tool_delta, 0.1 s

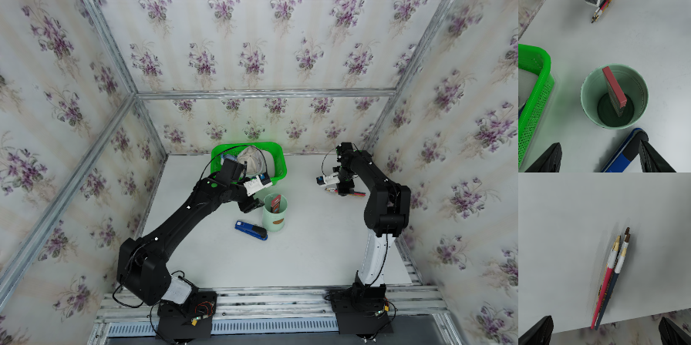R 387 791 581, 18 96 19, -3 -19 98, 88. L 2 661 430, 63 71 32, 36 10 -93, 64. Camera 888, 1 77 64, 100 -1 0

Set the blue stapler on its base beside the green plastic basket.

R502507488494503502500 L471517496475492524501
